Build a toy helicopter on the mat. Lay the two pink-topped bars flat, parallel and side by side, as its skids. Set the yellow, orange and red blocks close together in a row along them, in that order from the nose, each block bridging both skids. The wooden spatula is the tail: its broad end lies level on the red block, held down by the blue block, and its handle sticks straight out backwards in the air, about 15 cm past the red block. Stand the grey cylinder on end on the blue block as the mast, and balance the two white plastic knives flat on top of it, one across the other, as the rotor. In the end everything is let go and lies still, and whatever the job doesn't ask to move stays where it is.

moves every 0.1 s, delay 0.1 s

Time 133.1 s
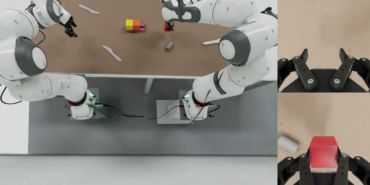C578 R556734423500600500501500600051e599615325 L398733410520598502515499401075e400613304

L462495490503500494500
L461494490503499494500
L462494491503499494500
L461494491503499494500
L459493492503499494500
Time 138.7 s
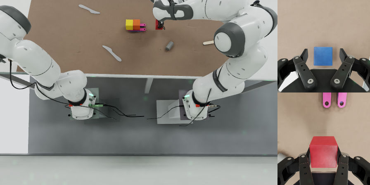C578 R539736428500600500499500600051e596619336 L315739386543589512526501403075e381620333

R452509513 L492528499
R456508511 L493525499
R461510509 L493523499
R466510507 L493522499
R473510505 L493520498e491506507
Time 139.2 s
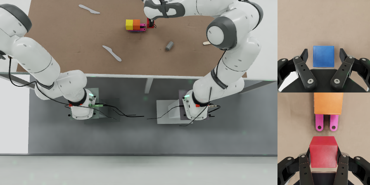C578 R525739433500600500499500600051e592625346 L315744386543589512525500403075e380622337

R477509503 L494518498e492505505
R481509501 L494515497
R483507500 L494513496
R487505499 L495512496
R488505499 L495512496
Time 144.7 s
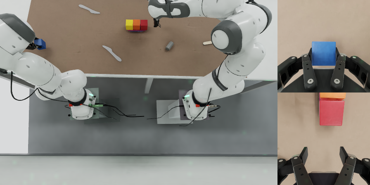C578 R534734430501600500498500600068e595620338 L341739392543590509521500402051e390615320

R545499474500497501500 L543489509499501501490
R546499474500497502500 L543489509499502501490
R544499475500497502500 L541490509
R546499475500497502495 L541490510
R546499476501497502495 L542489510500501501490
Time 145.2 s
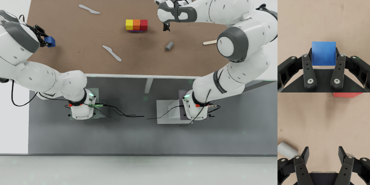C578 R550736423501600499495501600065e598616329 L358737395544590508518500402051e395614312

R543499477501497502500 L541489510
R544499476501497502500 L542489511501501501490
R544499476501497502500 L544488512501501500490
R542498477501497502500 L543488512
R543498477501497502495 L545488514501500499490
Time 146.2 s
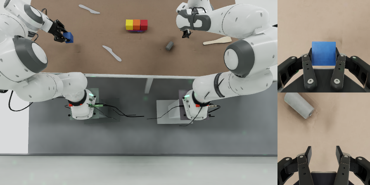C578 R583739411502600499489501599055e602613312 L390733401541591504511499401051e401614302

R541499478501497503500 L548486516501499497490
R541499478501497503500 L549486516501499497490
R539499479502497503500 L547487516501500497490
R540499479502497503500 L549487516501500497490
R541499478502497502500 L550487517501500497490
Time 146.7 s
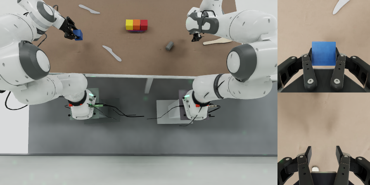C578 R599741405502600498485502599055e604612306 L406731405541591503509499400051e403614300

R539498479502497502500 L548487516501499497490
R541499479502497502500 L549486517501500497490
R542499479502497501500 L551485518501500496490
R541499480502497501500 L549484518501500496490
R539499481502497500500 L551483520501500496490
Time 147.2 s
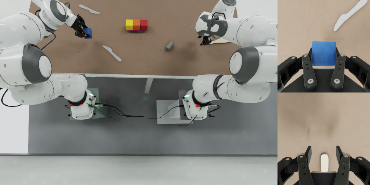C578 R614743399500600498484502599055e605612301 L422729407541591502507500400051e404614300

R537499482502496500500 L552483521501500496490
R534498483502496500500 L551485521500500496490
R529498484502496500500 L552486522499500496490
R525498486502497500500 L554488523499501496490
R521497487502497500500 L553490524499501496490
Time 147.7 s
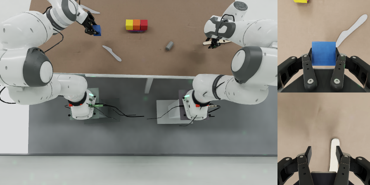C578 R627744394500600499481501598055e606612299 L438726410540591503505502400051e405614300

R514496490 L555492525498501496490
R508496492 L556493525498501496490
R504495493 L555493525497501496490
R502495493 L557493526497501495490
R502495493 L558493526497501495490
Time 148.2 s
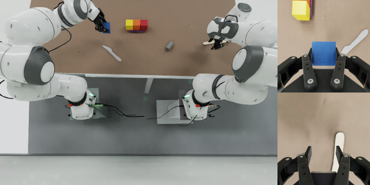C578 R631745393500600499481501598055e607613298 L454723413540592503502503400051e407613304

R502495494 L557493525497500495490
R502495494 L554494524497500495490
R501496496 L548495522497500496490
R501498497 L542496520497500496490
L537496518497500496490
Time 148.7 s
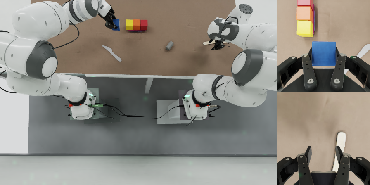C578 R631743391500600500479500598055e606613295 L469721417541591502500502400051e409613311

L530497516497500496490
L526497515497500497490
R500501502 L524498515498500497490
R500501502 L524498514498500497490
R500501502 L524498514498500498490
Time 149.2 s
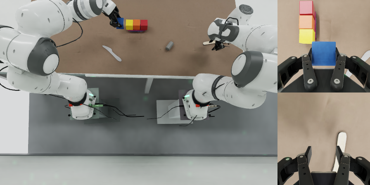C578 R631743391500600501479499598055e606613294 L476720419542591502499502400051e410614314

R500501502 L524499513497500498490
R500501502 L523499514497500498490
R500501502 L520500513497500498490
R500501502 L516500513497500498490
R500501502 L514500512
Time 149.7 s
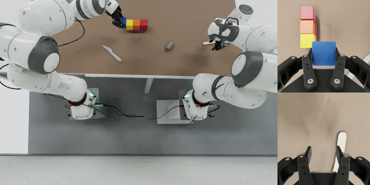C578 R631743391500600501479499598055e606613294 L479719419542591501499502400051e411614316

R500501502 L513500511
R500501502 L512500510
R500501502 L512500510
R500501502 L511500509
L507501508
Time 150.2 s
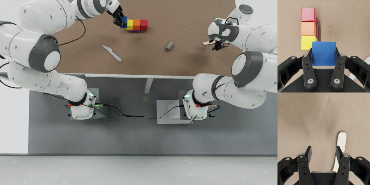C578 R631743391500600501479499598055e606613294 L481719421543590501499501400051e411614318

L503500505
hold
L498498498
L498497497
L498498496
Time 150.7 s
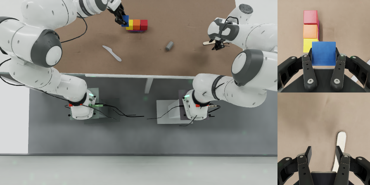C578 R632744392500600500479500598055e606613295 L483720423544590499499499400051e412615322

L498498496
L498498497
L498498497
L498498497
L498498497
L498498497
L498499497
L498500497
L498501497
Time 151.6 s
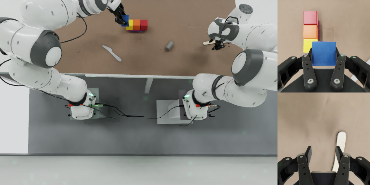C578 R632744392500600500479500598055e606613296 L483719423544590499499499400051e412615321

L498502498
L499501499
hold
hold
hold
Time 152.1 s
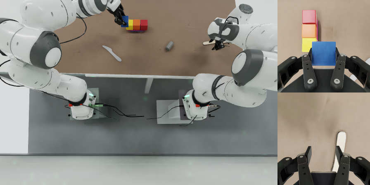C578 R632744392500600500479500598055e606613296 L483719422544590499499499400051e411615321

R503503507
R507506515
R511511525
R515515532
R515517530
R515519528
R513518525
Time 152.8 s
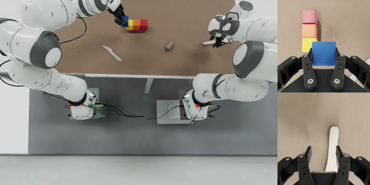C578 R634745398500600501479500598055e608612303 L483719422544590499499499400051e411615321

R511515521
R509515516
R507514512
R505514510
R504514508
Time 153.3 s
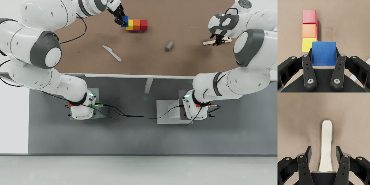C578 R637749403501600499480501598055e610613313 L483719422544590499499499400051e411615321

R503514507
R503511506
R503511505
R503510505
R503509505
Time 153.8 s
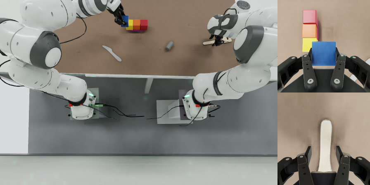C578 R637752404501600499479501598055e611613316 L483719422544590499499500400051e411615321

R503508505
R503506505
R503505505
R502505505
R502505505
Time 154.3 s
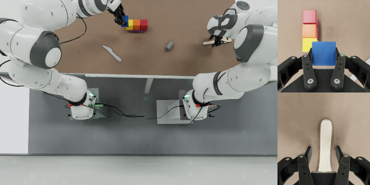C578 R638753404501600499479501598055e611613317 L483719422544590499499500400051e411615321

R502505504
R502504503
R501502502
hold
hold
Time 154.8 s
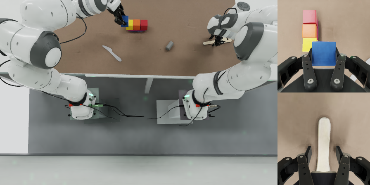C578 R638755405500600500479500598055e612613319 L483719422544590499499500400051e411615321

hold
hold
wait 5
R499499499500500500460
R499499499500500500460
R499499499500500500460
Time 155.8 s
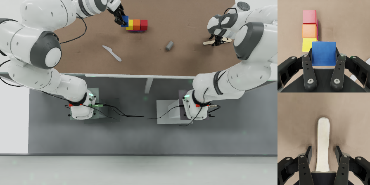C578 R638754405500600500479500598045e612613319 L483719422544590499499500400051e411615321

R499500498500500500463
R499500498499500500465
R499500498499500500465
R499500498499500500465
R499500498
R499500498
R499500498
hold
R499490498
R499481498
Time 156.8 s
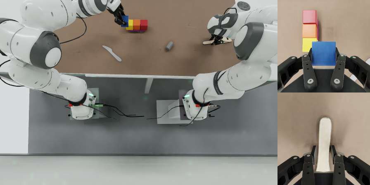C578 R638754405500600500479500598035e612613319 L483719422544590499499500400051e411615321

R496474500500505500490
R494468503501510499490
R490472505502517499490
R486477506501522499490
R485484506501524499490
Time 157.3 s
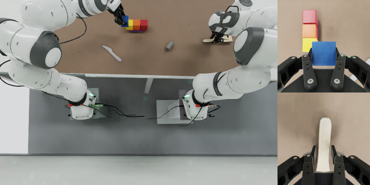C578 R636748405499600499489501599035e610613314 L483719422544590499499500400051e411615321

R484488506501526499490
R484489507501526499490
R484489507501527499490
R484488507501527499490
R485487507501527499490
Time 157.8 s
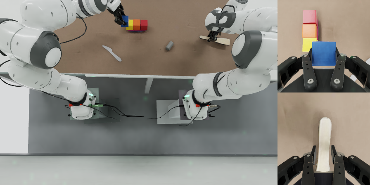C578 R629746407500600499520501598035e609613313 L483719422544590499499500400051e411615321

R485486507501527500490
R485486507501527500490
R485487507501528500490
R485487507501528500490
R485487507501528500490
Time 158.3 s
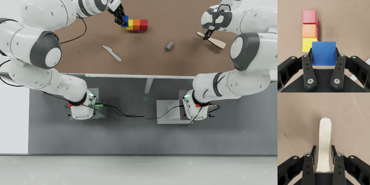C578 R622744409500600499551501586035e607612312 L483719422544590499499500400051e411615321

R485487507501528500490
R486487507501528499490
R486487507501528499490
R486487507501527500490
R486487507501527500490
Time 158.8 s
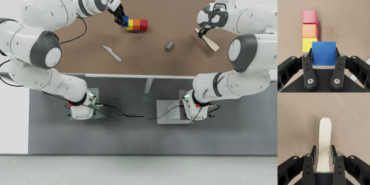C578 R615742411500600499577501564035e606612312 L483719422544590499499500400051e411615321

R487487507501528500490
R487487508501528499490
R487487508501528499490
R487488508501528500490
R487488508501528500490
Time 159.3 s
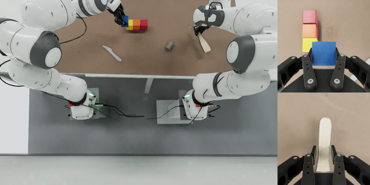C578 R608740413500600499594500535035e604613312 L483719422544590499499500400051e411615321

R487488508501528500490
R487488508501528500490
R486489509501528500490
R486489509501528500490
R486489509501528500490
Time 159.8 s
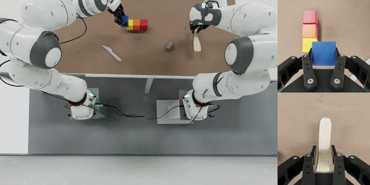C578 R602737415500600499600500502035e603613312 L483719422544590499499500400051e411615321

R486489509501528500490
R487490510501528500490
R486490510501528500490
R486490510500528500490
R486491511500528500490
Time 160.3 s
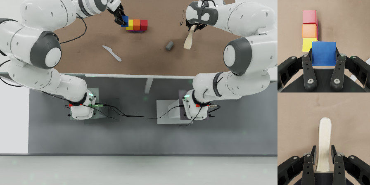C578 R595735416500600500595500468035e601613312 L483719422544590499499500400051e411615321

R485491512500528500490
R485492512501528501490
R484493513500528501490
R484494513500528501490
R484494513500528501490
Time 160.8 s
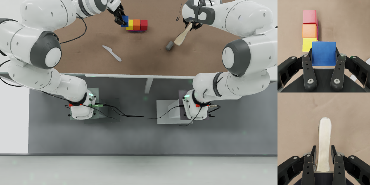C578 R589732418501600500579499438035e600613312 L483719422544590499499500400051e411615321

R483495514500528501490
R483496514500528501490
R483496515500527502490
R483496515500527502490
R483495515500528502490
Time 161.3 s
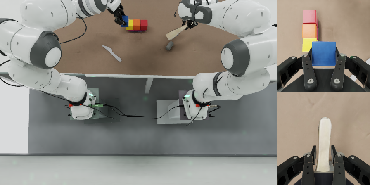C578 R583730419501600500554500416035e599613313 L483719422544590499499500400051e411615321

R483495515500528501490
R483495515500527501490
R484496515499525501490
R488497514499520501490
R491497514500517501490
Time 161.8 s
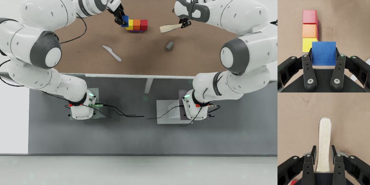C578 R576728421501600500525500403035e599613315 L483719422544590499499500400051e411615321

R493498513500516501490
R493498513500516501490
R495498512500512501490
R494498512500511501490
R494498512500512500490
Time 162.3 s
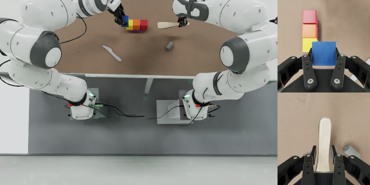C578 R573728423500600500508500400035e599613316 L483719422544590499499500400051e411615321

R495498511500510500490
R497499510500507500490
R500499510500504500490
R501500510
R501500510
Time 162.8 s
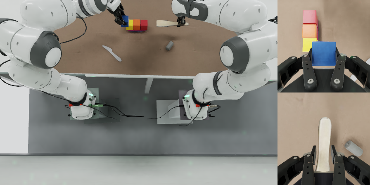C578 R571727423500600500501500400035e599613317 L483719422544590499499500400051e411615321

R501500510
R501500509
R501500507
R501500504
hold
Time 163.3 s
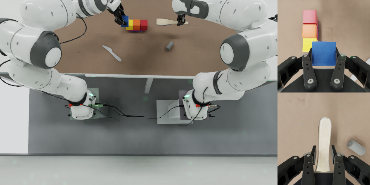C578 R571727425499600500499500400035e599614319 L483719422544590499499500400051e411615321

hold
hold
hold
hold
hold
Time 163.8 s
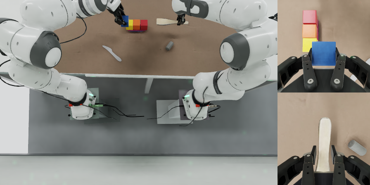C578 R571727426500600500499500400035e599614320 L483719422544590499499500400051e411615321

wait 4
R492500501
R483501503
R469502507
R457504510
R460506511
R457508513
R456509515498499502490
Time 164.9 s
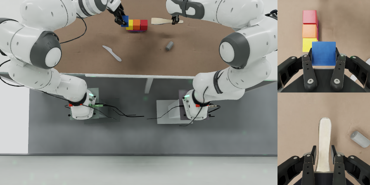C578 R562727427502600502499502400035e599615323 L483719422544590499499500400051e411615321

R457509515498499502490
R455510514498499502490
R458511513498499502490
R464511511498499502490
R471515509498499502490
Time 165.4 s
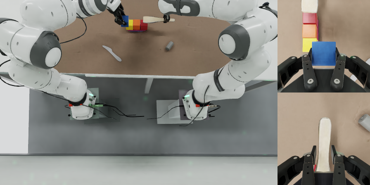C578 R548728431502600502500502400035e599617332 L483719422544590499499500400051e411615321

R477517508
R484516506
R487516505
R490516505
R491516504
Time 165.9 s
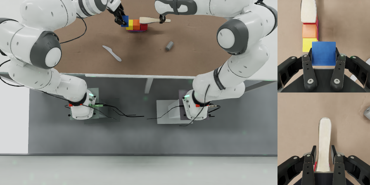C578 R543732433502600500500500400035e599619338 L483719422544590499499500400051e411615321

R491516504
R491516505
R491514505
R492514505
R492514505
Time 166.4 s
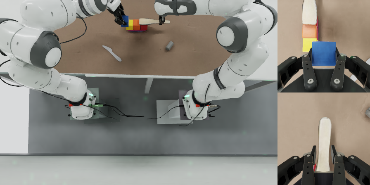C578 R543735433502600499500499400035e600620340 L483719422544590499499500400051e411615321

R492512504
R493511504
R493509504
R493509504
R494508504
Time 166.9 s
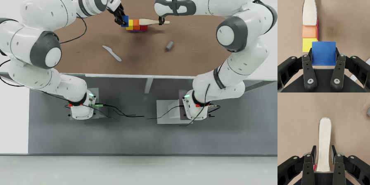C578 R542736433502600499500499400035e600621341 L483719422544590499499500400051e411615321

R494508504
R495508503
R497506502
R498503501
hold
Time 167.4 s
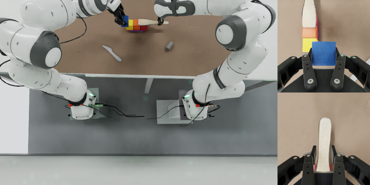C578 R541738434500600500501500400035e599622343 L483719422544590499499500400051e412615321

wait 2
L508501504
L517502508
L530504514
L540505520
L536506519
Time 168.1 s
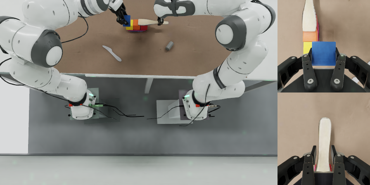C578 R541738434500600500501500400035e599622343 L487719423545590499497500400051e412615324

L538507521
L539507523500498503490
L537506522501497503490
L539506523501497503490
L536507521500498503490
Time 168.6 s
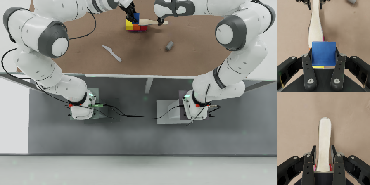C578 R541738434500600500501500400035e599622343 L502721429546589498497500400051e416618334

L530507519500498503490
L524511517501498503490
L518514514501498503490
L512512510501497503490
L508512507501497504490
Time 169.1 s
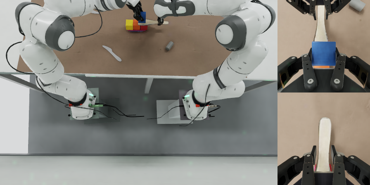C578 R541738434500600500501500400035e599622343 L512724433546589497497499400051e420622343

L504510505501498504490
L503510504502498504490
L502509504502498503490
L502510504502498503490
L501509503502498503490
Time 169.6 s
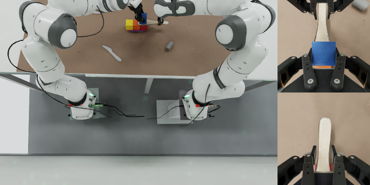C578 R541738434500600500501500400035e599622343 L513728434546589497497498400051e421624345

L501508502502498503490
L501508502502498503490
L501506501502499503490
L501504500502499503490
L500503500502499503490
